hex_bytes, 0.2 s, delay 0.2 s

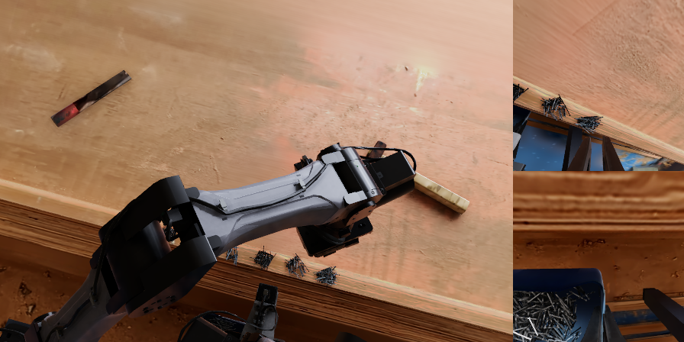R 73 925 88, 14 95 28, 97 -8 -23, 3. L 181 797 239, 13 99 -3, 93 -11 36, 12. Camera 872, 7 91 41, 100 -8 0

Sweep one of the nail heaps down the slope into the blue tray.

800800800800800800FE8803805800800800800E0C
